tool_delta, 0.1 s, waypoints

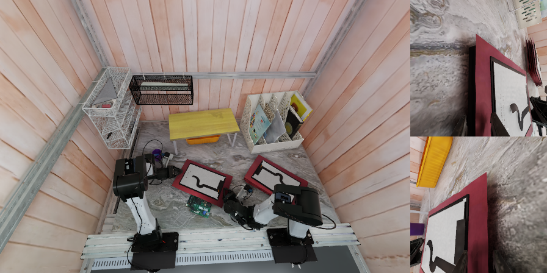R 129 875 329, -28 46 84, 57 78 -24, 25. L -129 875 439, 83 47 32, 54 -81 -23, 24. Camera 896, 1 78 63, 100 -2 0

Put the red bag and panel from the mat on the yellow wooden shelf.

R499500500500499500492 L500501501503500500491
